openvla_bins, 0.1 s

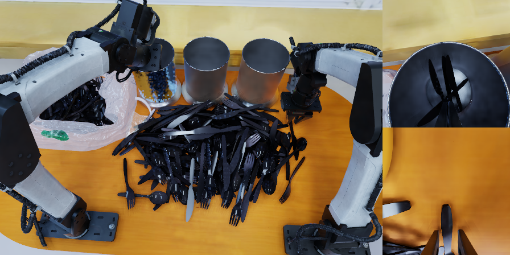R 307 -22 819, 1 59 81, 100 4 -5, 21. L -115 -194 743, 13 -19 97, 98 17 -9, 1. Camera 711, -2 -49 -87

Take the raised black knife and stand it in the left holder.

128 128 129 128 128 128 55 128 129 130 128 128 127 0
